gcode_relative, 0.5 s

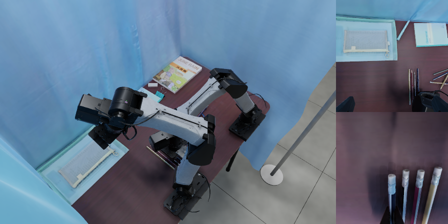R 138 137 17, 0 0 -100, 2 100 0, 6. L 250 322 336, 51 -12 -85, 0 -99 14, 95. Camera -185 528 1005, 41 -44 -80, -75 -66 -1

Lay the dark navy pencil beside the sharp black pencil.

T1 G91 G1 X0.3 Y-0.3 Z2.3 A0.0 B0.0 C0.0 S0.0
T2 G91 G1 X0.0 Y0.0 Z0.0 A0.0 B0.0 C0.0 S94.6
